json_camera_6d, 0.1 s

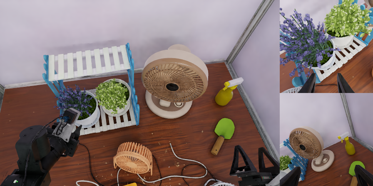R 310 162 546, -6 -86 50, 90 17 40, 93. L -217 108 645, 20 -42 88, 90 44 1, 37. Camera 807, 1 -50 -86
{"right": {"position": [0.310, 0.162, 0.546], "rotation": [0.430, -0.474, -0.768, 0.901, 0.173, 0.398], "gripper": 0.093}, "left": {"position": [-0.217, 0.108, 0.645], "rotation": [0.398, -0.789, -0.468, 0.896, 0.445, 0.011], "gripper": 0.037}}

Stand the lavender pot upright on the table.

{"right": {"position": [0.310, 0.162, 0.546], "rotation": [0.430, -0.474, -0.768, 0.901, 0.173, 0.398], "gripper": 0.093}, "left": {"position": [-0.198, 0.098, 0.663], "rotation": [0.514, -0.750, -0.415, 0.803, 0.592, -0.076], "gripper": 0.036}}
